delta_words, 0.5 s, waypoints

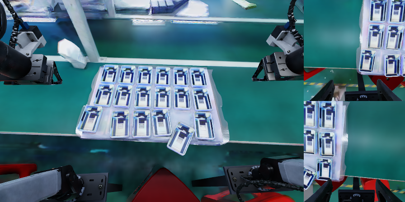R 346 329 281, -3 95 30, 100 1 5, 68. L -293 323 259, 0 95 32, 100 0 1, 67. Camera 566, 1 86 52, 100 -1 0

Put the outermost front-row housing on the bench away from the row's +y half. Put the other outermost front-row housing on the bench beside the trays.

R left 36 down 53 near 26 tipnear 8 cw 4 close 16 L right 9 down 57 near 6 tipnear 9 cw 3 close 16
